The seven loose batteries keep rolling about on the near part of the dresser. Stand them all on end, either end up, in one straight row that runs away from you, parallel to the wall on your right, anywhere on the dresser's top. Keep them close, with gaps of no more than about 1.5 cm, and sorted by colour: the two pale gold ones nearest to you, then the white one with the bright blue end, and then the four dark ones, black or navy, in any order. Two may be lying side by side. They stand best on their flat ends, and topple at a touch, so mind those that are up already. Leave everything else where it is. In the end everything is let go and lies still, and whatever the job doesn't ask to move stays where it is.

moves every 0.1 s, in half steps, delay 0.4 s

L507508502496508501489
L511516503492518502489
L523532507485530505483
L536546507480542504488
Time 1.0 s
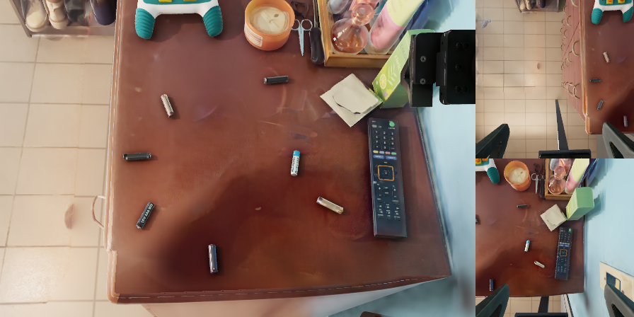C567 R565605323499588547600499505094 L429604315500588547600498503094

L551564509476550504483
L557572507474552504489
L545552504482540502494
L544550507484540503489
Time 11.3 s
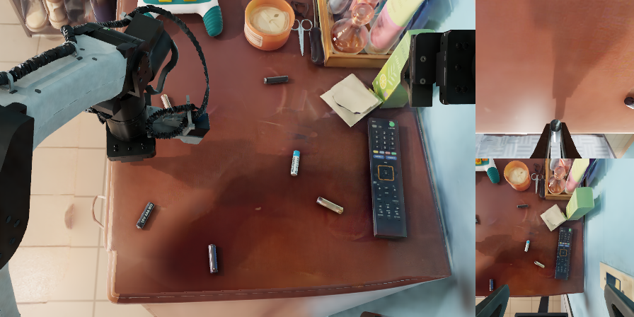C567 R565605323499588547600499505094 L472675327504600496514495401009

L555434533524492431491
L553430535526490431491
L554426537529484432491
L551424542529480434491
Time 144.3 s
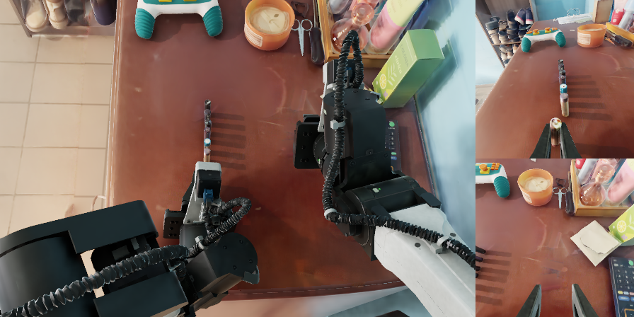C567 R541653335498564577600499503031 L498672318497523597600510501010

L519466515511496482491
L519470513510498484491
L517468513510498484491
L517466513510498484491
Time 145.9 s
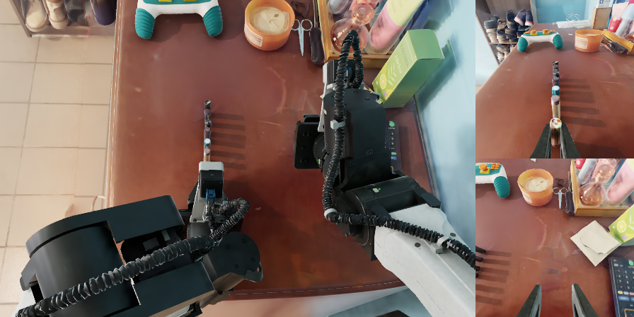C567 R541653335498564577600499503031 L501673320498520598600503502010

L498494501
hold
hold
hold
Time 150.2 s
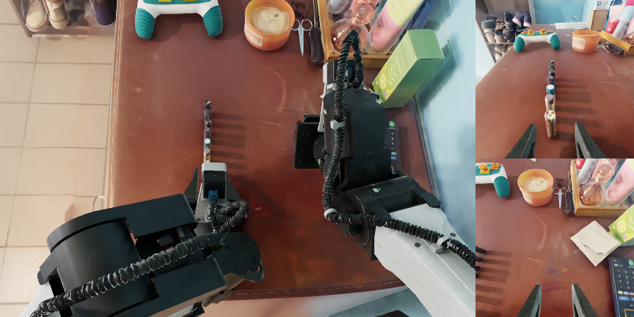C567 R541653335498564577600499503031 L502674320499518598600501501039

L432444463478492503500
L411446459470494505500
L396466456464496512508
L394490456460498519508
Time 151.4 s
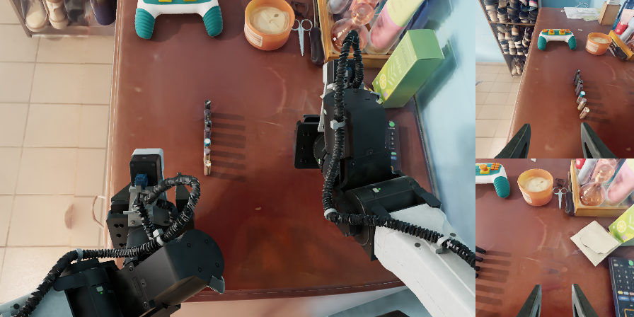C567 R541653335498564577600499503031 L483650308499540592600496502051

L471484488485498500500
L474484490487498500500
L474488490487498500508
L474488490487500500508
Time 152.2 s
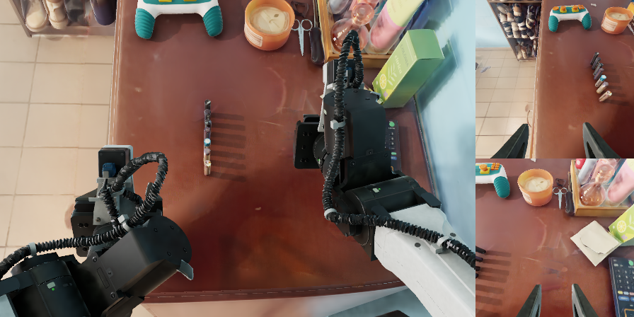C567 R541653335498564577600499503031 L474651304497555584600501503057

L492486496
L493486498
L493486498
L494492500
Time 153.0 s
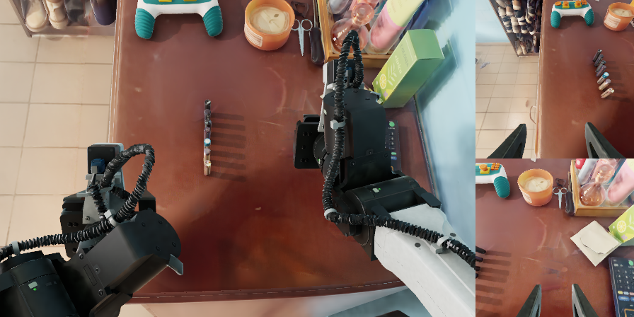C567 R541653335498564577600499503031 L472649303497558582600500503059

hold
hold
hold
hold
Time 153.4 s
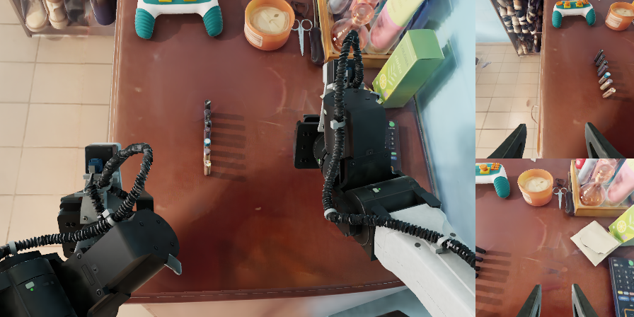C567 R541653335498564577600499503031 L472649303497558581600501503059

hold
hold
hold
hold
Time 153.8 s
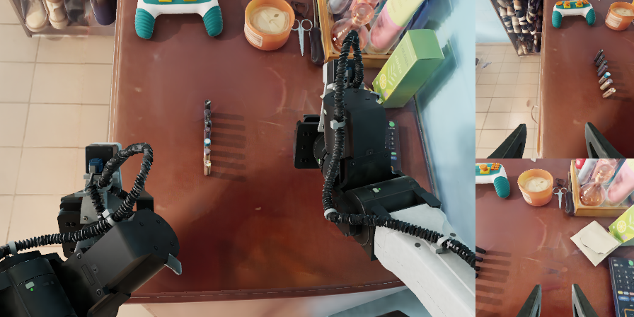C567 R541653335498564577600499503031 L472649303497558581600501503059

hold
hold
hold
hold
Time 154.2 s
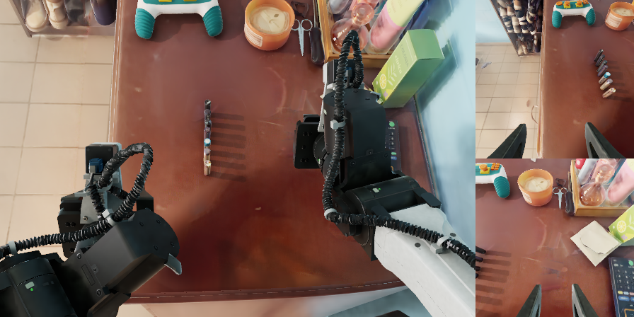C567 R541653335498564577600499503031 L472649303497558581600501503059

done
